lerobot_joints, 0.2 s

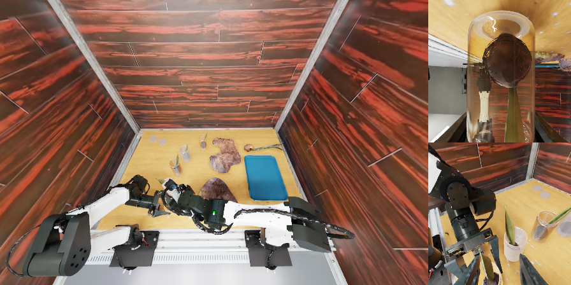R joints 77 84 53 10 18 9, 152 122 227, 50 79 -35, 84 -54 -3, 44. L joints 0 73 26 -53 65 -79, 130 155 97, -7 -91 -42, 100 -8 0, 64. Camera -46 -66 797, 64 0 -77, -1 -100 -1
{"right_j1.pos": 77.3, "right_j2.pos": 83.9, "right_j3.pos": 52.9, "right_j4.pos": 10.2, "right_j5.pos": 18.3, "right_j6.pos": 8.6, "right_grip.pos": 48, "left_j1.pos": -0.1, "left_j2.pos": 73.4, "left_j3.pos": 26.3, "left_j4.pos": -53.0, "left_j5.pos": 65.0, "left_j6.pos": -78.8, "left_grip.pos": 69}

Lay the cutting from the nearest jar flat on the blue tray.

{"right_j1.pos": 70.3, "right_j2.pos": 80.8, "right_j3.pos": 39.0, "right_j4.pos": 25.1, "right_j5.pos": -4.6, "right_j6.pos": 2.8, "right_grip.pos": 49, "left_j1.pos": -0.1, "left_j2.pos": 73.4, "left_j3.pos": 26.3, "left_j4.pos": -53.1, "left_j5.pos": 65.0, "left_j6.pos": -78.8, "left_grip.pos": 62}
